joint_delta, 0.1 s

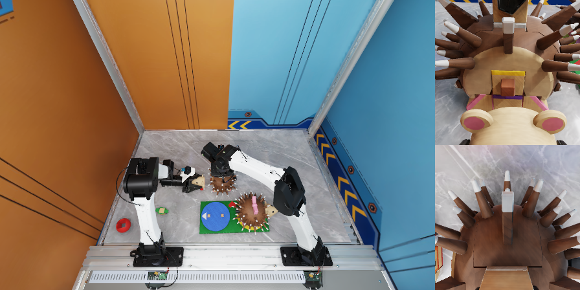R joints 50 126 114 -64 15 45, 346 40 118, 35 1 -94, 5 -100 0, 31. L joints 2 123 57 -20 77 84, 335 153 41, 6 -97 -23, -100 -6 1, 60. Camera -124 56 884, 65 0 -76, 0 -100 -1

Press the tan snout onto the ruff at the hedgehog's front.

R500500500500500500469 L476480478611533404458
